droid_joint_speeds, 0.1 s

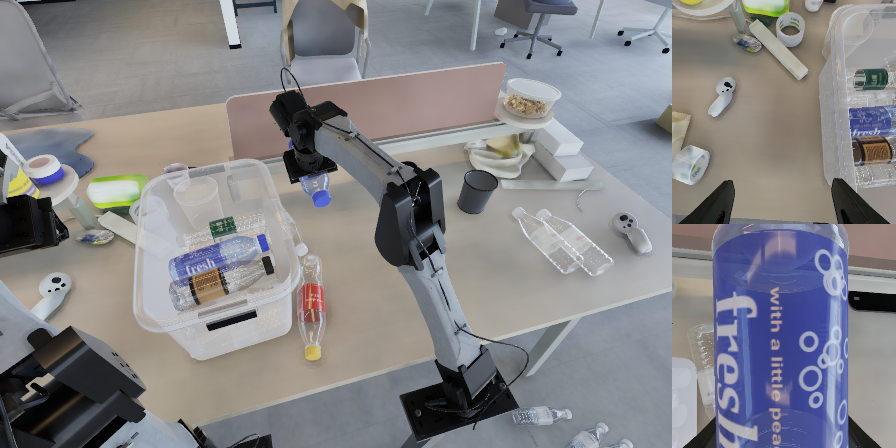R joints 23 132 136 -65 18 15, 527 -66 195, 54 -11 -83, 2 -99 14, 64. L joints 35 92 116 -85 17 27, 305 387 339, 54 3 -84, 6 -100 1, 70. Camera -115 45 719, 65 -18 -74, -26 -97 0

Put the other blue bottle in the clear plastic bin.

[0.36, -0.29, 0.02, 0.29, 0.09, -0.90, 0.39, 0.00, 0.00, 0.00, 0.00, 0.00, 0.00, 0.24]
